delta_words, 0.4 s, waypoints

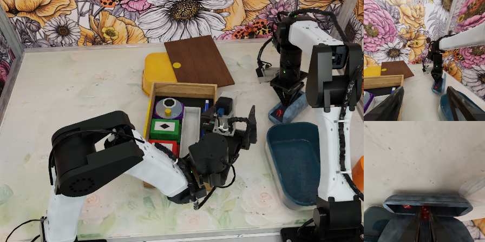R 325 780 684, 13 97 -21, 73 5 68, 15. L 127 602 508, 34 -8 94, 92 -17 -35, 77. Camera 813, 0 79 61, 100 0 0

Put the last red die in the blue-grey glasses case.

R right 6 up 2 away 3 tipaway 4 ccw 1 close 15 L right 0 open 1
